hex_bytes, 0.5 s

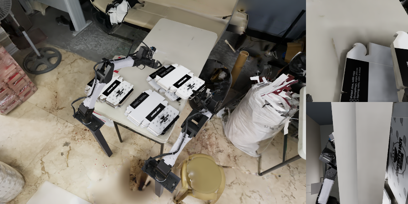R 272 1081 794, -61 5 79, -2 100 -7, 21. L 17 1081 1075, 69 60 41, 67 -32 -67, 92. Camera 1178, -1 83 55, 100 1 0

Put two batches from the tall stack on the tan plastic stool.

8057F47F380E7FF7FBFFF8038017FE800800800000
